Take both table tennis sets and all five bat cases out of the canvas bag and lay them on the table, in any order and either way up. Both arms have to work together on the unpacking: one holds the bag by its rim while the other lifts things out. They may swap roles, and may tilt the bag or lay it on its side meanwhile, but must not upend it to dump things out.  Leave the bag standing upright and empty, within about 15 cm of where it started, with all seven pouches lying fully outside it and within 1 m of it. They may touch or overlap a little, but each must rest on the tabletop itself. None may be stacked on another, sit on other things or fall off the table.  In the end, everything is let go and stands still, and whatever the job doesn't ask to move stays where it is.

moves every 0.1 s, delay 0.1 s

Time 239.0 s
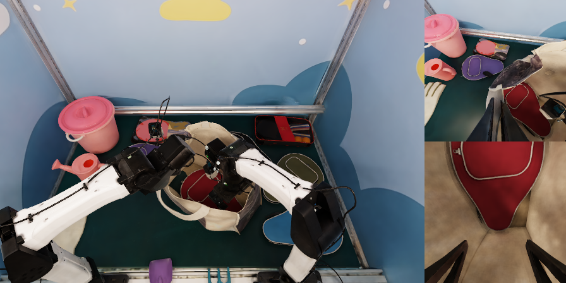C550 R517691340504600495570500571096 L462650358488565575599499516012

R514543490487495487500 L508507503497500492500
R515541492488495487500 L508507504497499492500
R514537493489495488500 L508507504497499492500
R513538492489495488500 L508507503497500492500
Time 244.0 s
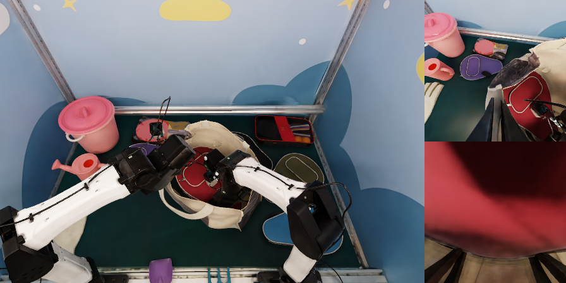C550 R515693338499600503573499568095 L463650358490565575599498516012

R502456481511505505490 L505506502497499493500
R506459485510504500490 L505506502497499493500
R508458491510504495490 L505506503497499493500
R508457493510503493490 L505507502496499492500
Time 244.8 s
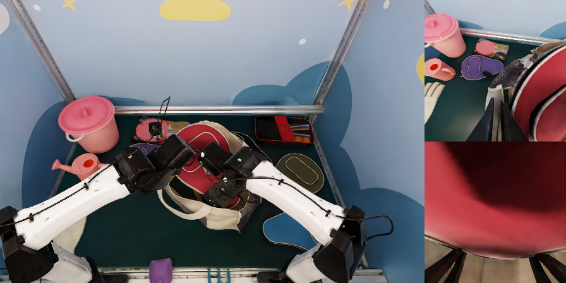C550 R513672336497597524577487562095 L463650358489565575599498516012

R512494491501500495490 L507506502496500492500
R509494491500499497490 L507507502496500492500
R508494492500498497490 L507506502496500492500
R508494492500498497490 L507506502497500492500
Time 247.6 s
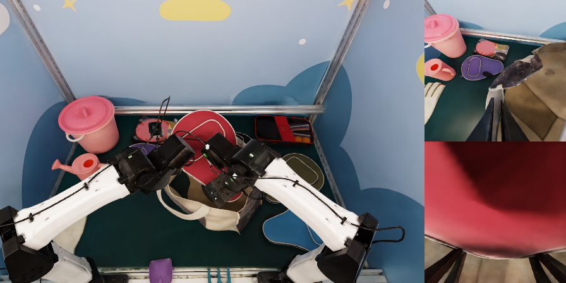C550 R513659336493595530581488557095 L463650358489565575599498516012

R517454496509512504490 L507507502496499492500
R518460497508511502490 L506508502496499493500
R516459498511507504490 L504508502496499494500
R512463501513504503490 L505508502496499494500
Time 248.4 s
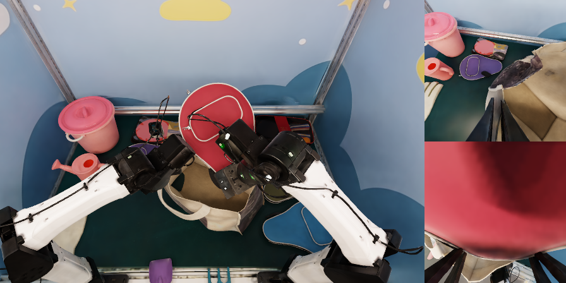C550 R519636334487587547587487548095 L463650358490565575599496516012

R505463506515501505490 L505508502496500494500
R506471504512501504490 L503503500498500497540
R507481502509502503490 L501499498499501499540
R505486501507501502490 L501496499500501499532
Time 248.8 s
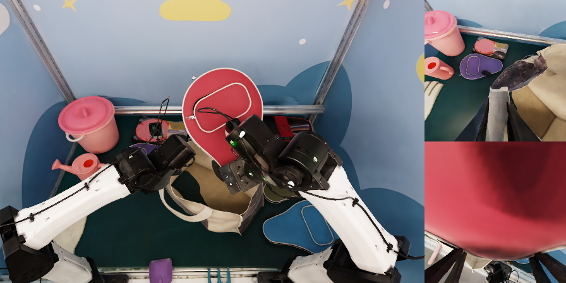C550 R520627334482581556588487547095 L463653357488567573599500517051

R504487500507501503490 L503488500502501496509
R503487501507501503490 L500474498502501495505
R503487501507501504490 L498460496502501494500
R502488502507502503490 L496447495503501493500
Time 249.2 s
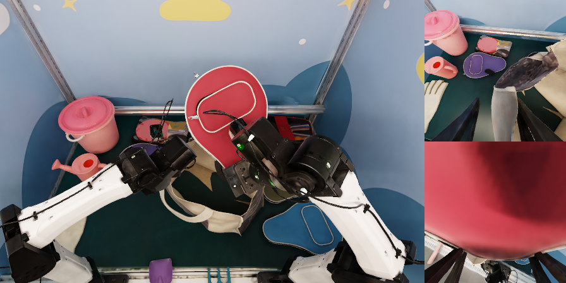C550 R522625332480579558587487547095 L461651357485567572598503517059

R501488503507502503490 L483451495504500493500
R500489503507502504490 L470464495503498494500
R500488503506503504490 L459475495502497496500
R493489500506501505490 L455474494503497495500
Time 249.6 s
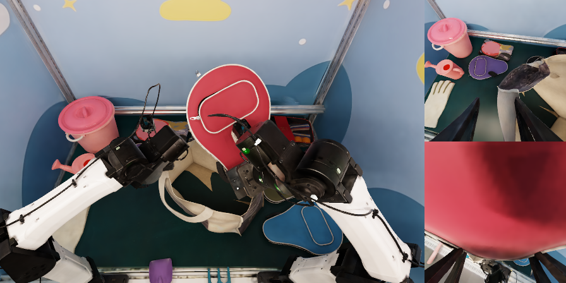C550 R522623330478577560587487548095 L454642356482567572598503521059

R486490498505500505490 L457473493503498494500
R480492497504498505490 L458474494504499493500
R485492501504500505490 L474479496504501493500
R477494500502499505490 L474480496504501494505
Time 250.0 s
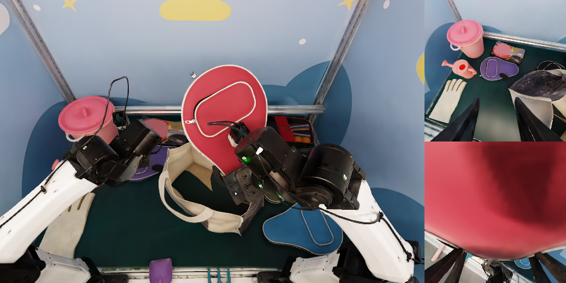C550 R518621326473576560584489552095 L438639354477567571596503528059

R467496497501497505490 L473479497504501494505
R456497493501494506490 L464479497504500494500
R466498497501497505490 L475479496505501494500
R465497498501497506490 L476477496506502494500
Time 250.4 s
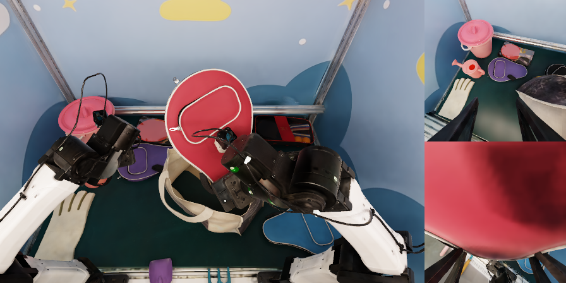C550 R509622322467577555580492560095 L426637353473568569594504533063

R461494497501497508490 L475478498506502494500
R451493492501494509490 L466478498506501494500
R459495496501496508490 L477477499507502494500
R458496495500496508490 L479475499509504494500
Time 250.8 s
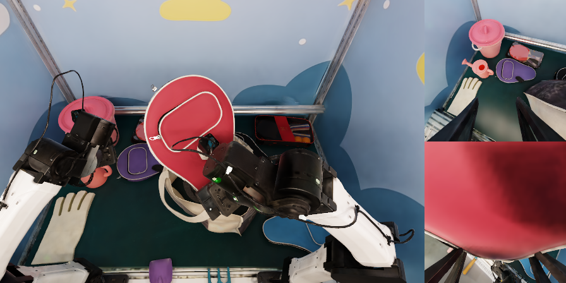C550 R500622318460576551575495566095 L414636352469569566592505538063

R456495493500495508490 L477474501509504495500
R448494488499492509490 L469473502510502495500
R456496492499494508490 L480473503511504495500
R456498492498494508490 L482471504512505496500
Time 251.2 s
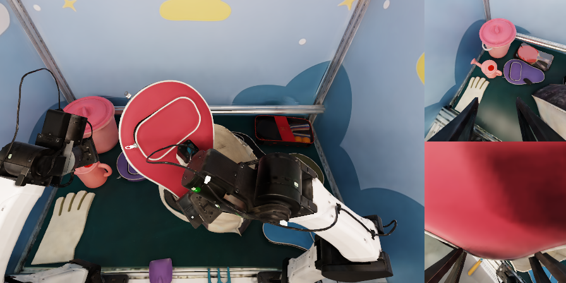C550 R489622314455576547570498572095 L403635350467570563590505543063

R455498491498493509490 L478471505512505496500
R448497487498491510490 L468469505512503497500
R457498491499493509490 L481468505513505498500
R457501492499492509490 L484464507515506499505
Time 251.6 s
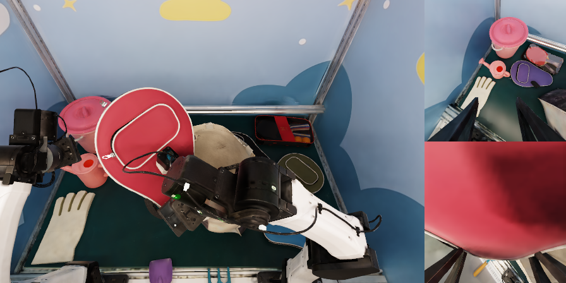C550 R479623310449576541564502577095 L391635348464573558588505548063

R457504492498491509490 L480460508516506499505
R452510490498489509490 L468457507517503500500
R459509492499491507490 L479459509516505501500
R460514493497493504490 L481462512515507502500
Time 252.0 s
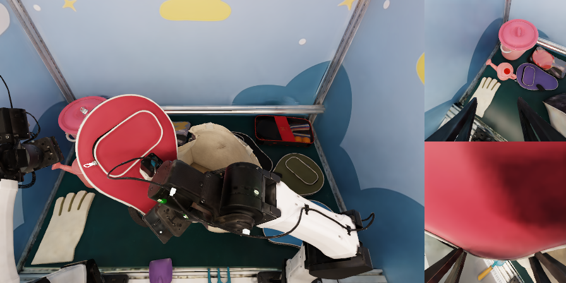C550 R472626307443574534558507581094 L380633346463573558586502552067

R460517494496494500490 L477463513515507503500
R458523493494494497490 L466461511515504504500
R465518494495495498490 L477461512515505505500
R471523494494496496490 L493462514515508505500
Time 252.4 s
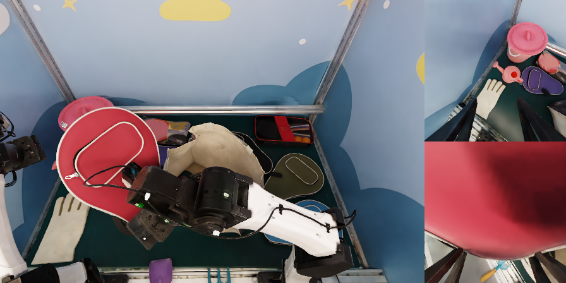C550 R462633305444578527554509584094 L369632345462574556584501555067

R475527495493496495490 L504463514515509506500
R473531495492496494490 L505464512515508506500
R473541496491496491490 L505464512515507506500
R475545498491496490490 L504464512515506506500
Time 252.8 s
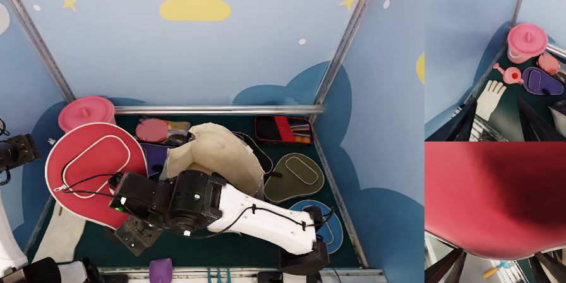C550 R456641302450585519552511585094 L370632346465574557585501552067

R477546499491496491490 L504465511515505506500
R482532501493497495490 L503464511515505506500
R483533503493498495490 L503465511515505506500
R481538504493498493490 L503465511515505506500
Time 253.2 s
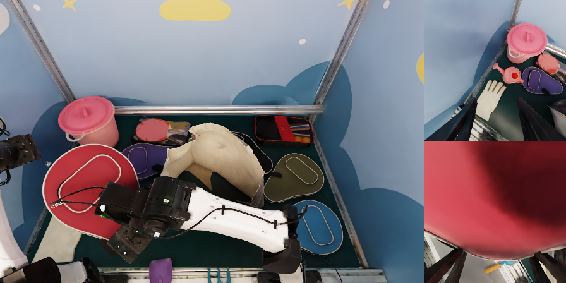C550 R452652300458590511550513586094 L370632346465574557586501552067

R478547503492497491490 L503465511515505506500
R480540503493497492490 L503465511515505506500
R484539504492497492490 L503465511515505506500
R486536505492497492490 L503465511515505506500
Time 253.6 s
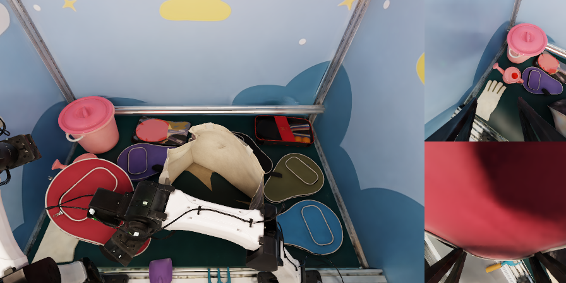C550 R448665300468595503549514586094 L370632346465574557586501552067

R486538505492496492490 L503465511515505506500
R494546508494493487490 L503466510514504506500
R502550511496490483490 L502472507512503505500
R515546516500487481490 L501481504508502503500
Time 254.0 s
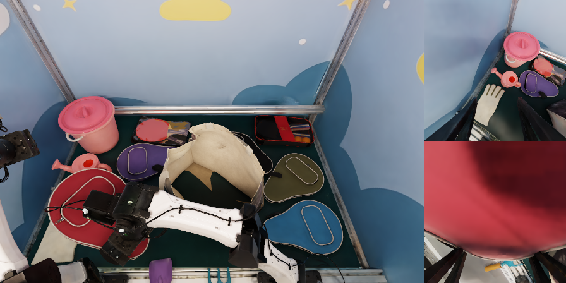C550 R445676301479598496547513587094 L371625348464567565587499549067

R525541521503485480490 L500490504505501502500
R523528517503488485490 L499493504503501502500
R526528519504488484490 L498493504503501502500
R530535522505487481490 L499493503503501502500
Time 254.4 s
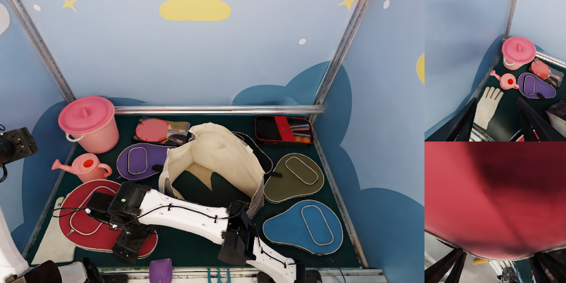C550 R450682304492600497537506593094 L371625348465566566588499548067

R525533519504489483490 L499493503503500502500
R529537522504488481490 L498493503503500502500
R531537524505487480490 L498493503503500501500
R527531520504489483490 L498494503503500501500
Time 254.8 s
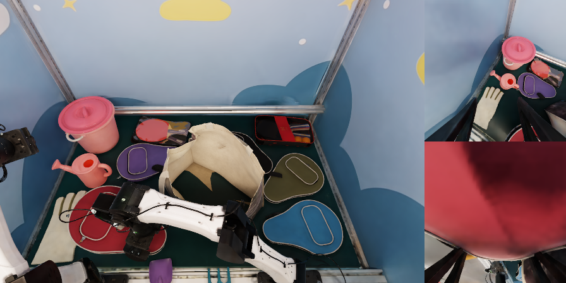C550 R457689309506600501526498597094 L371625348465566566588499548067

R528533521505488481490 L498493503503500502500
R529535523506487479490 L498494503503500502500
R527541520504489481490 L498494503503500502500
R524545518501493484490 L498494503503500502500
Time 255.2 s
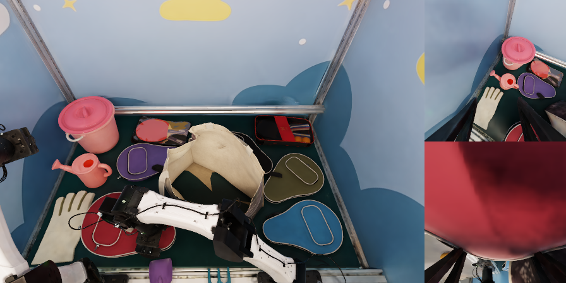C550 R463696313520598508514490598094 L371624348465566567588499548067

R517535514500496489490 L498494503503500501500
R509532512500498493490 L498495503
R505530510499499495490 L498495502
R505533508499500494490 L498496502
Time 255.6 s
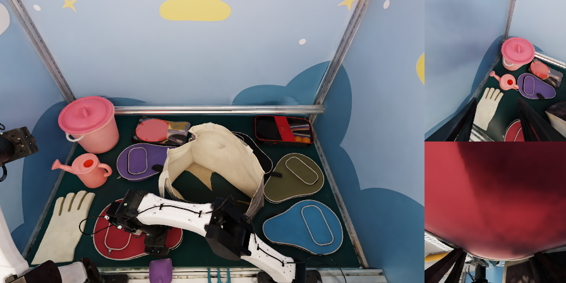C550 R466703315525596508510489599094 L371624348465565567588499547067

R507529507498500494490 L498496501
R508527506498501494490 L498496501
R508524506498501494490 L498496501
R508524505498501495490 L498496501
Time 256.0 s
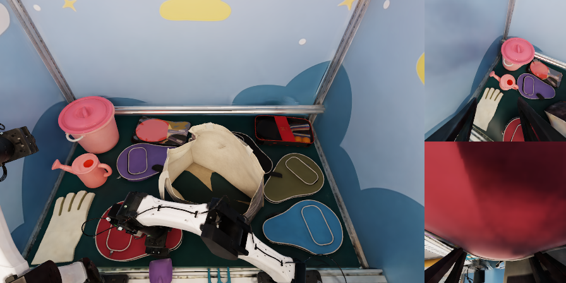C550 R466708316527596508510489599094 L371624348465565567588498547067

R508525505498500494490 L498496501
R509524505498500494490 L498496501
R508524505498501494490 L498496501
R509522504498501495490 L499497501
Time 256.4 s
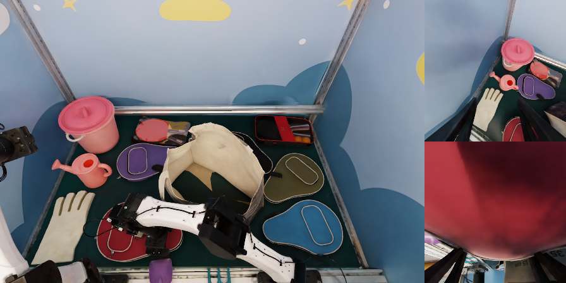C550 R465711316528596507509490599094 L371624349465565568588498548067

R509520504498501495490 L500498500
R509517504498501495490
R509514504498501495490
R509514504498501495490
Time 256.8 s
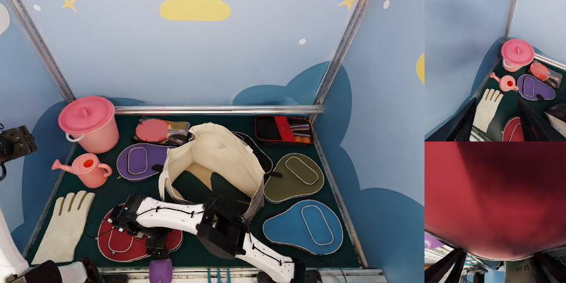C550 R465712316528596507510490599094 L371623349464564568588498548067

R509514503498501495490
R509513503498501495490
R509514503498501495490
R509513503498501495490
R509513503498501495490
R509514503498501495490
R509514503498501495490
R509514503498501495490
R509513503498501495490
R509513503498501495490
R508512503498500496490
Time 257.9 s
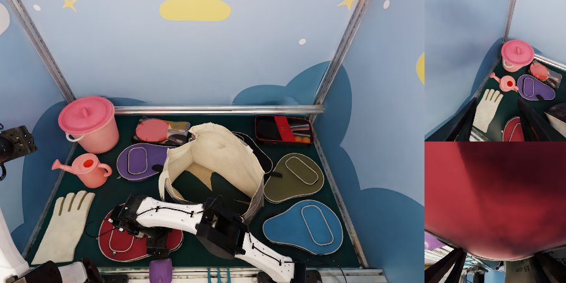C550 R466713317529595507510490599094 L371623349464564568588498548067

R507509502499500496490
R507508501499500497490
R507508501499500497490
R507508501499500497490
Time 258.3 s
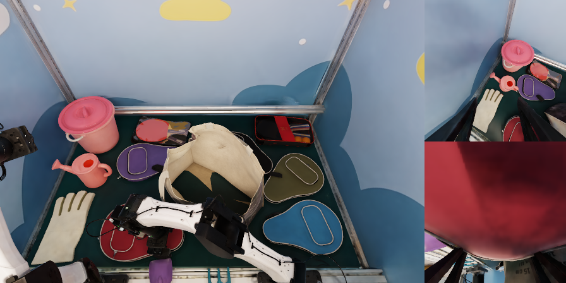C550 R466714317529595507510490599094 L371623349464564568588498548067

R506507501499500497490
R506506501499500497490
R506506501499500497490
R506506501499500497490
R506506501499500497490
R506506501499500497490
R507511501499500497490
R507515501499501497490
R505513501499501498514
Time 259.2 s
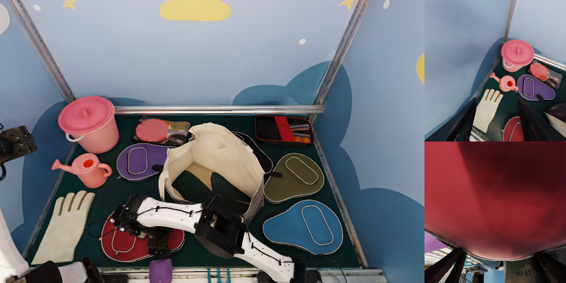C550 R468716317531595506510491599094 L371623349464564568588498548067

R501508501
R501507501
R501506501
R502505500
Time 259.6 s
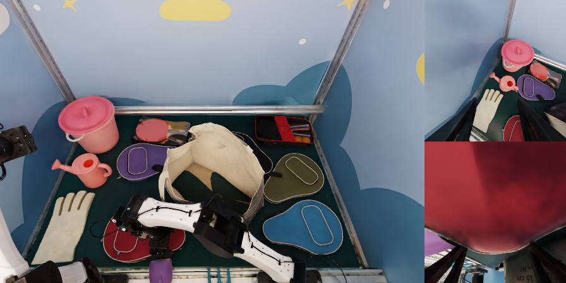C550 R467717317531595505510491599096 L371623349464564568588498548067

R502504500
R508501499
R514499499
R512480496
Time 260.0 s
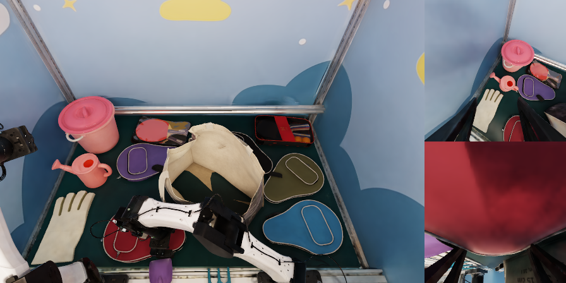C550 R469718317532595505510492599096 L371623349464564568588498548067

R507459495
R497447487502500504500
R490437479503500507500
R486436469503500510500
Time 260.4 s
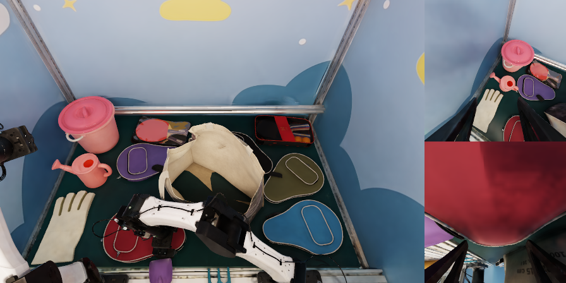C550 R470711316532595505510491599096 L371623349464564568588498548067

R484440459503500511500
R491457467501501508500
R497471480500502505500
R502481492500503503500
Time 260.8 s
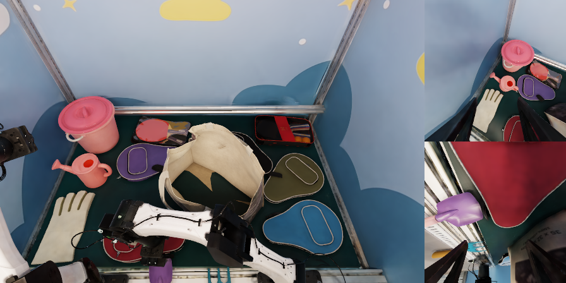C550 R465700305525597508507490599096 L371623349464564568588498548067

R502484497500503503500
R501484498500503503500
R501485498500502503500
R501484498500502503500
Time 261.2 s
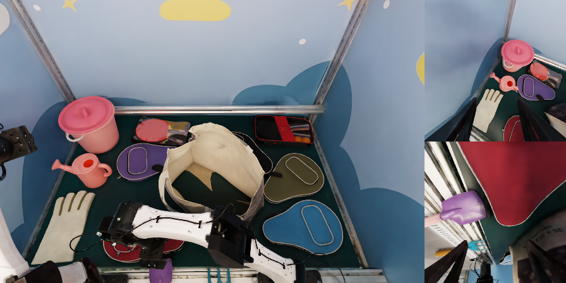C550 R465699305525596508508490599096 L371623349464564568588498548067

R500485498500502504500
R500485498500502504500
R500485498500502504500
R500485498500502504500
R500485498500502504500
R500486498500502503500
R501490499
R501496499
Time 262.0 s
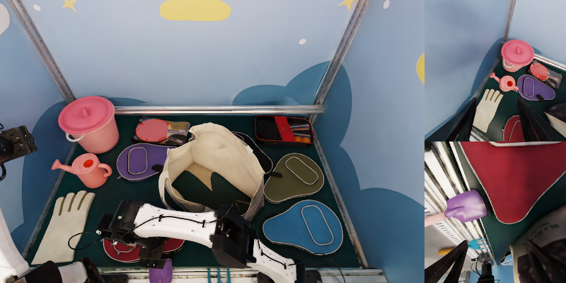C550 R465696305522597508510490599096 L371623349464564568588498548067

hold
hold
hold
hold
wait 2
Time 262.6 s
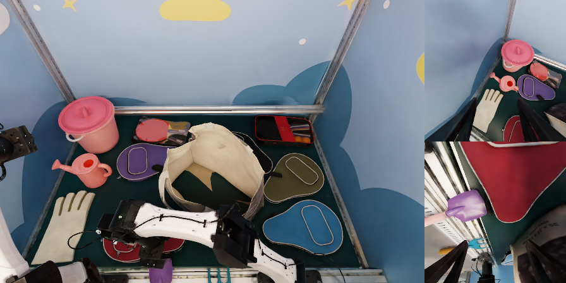C550 R465695305521597508511490599096 L371623349464564568588498548067

hold
R502501500
R503501500
R503502500
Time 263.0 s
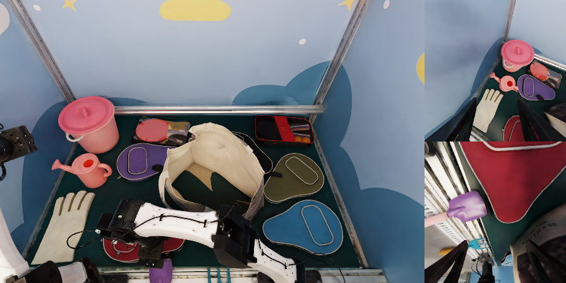C550 R464695305521597508511490599096 L371623349464564568588498548067

R503502499
R503502499
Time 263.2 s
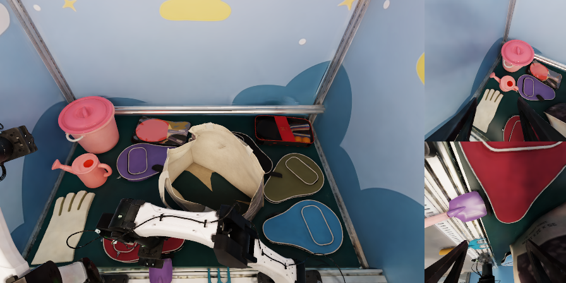C550 R464695305521597508511490599096 L371623349464564568588498548067

done
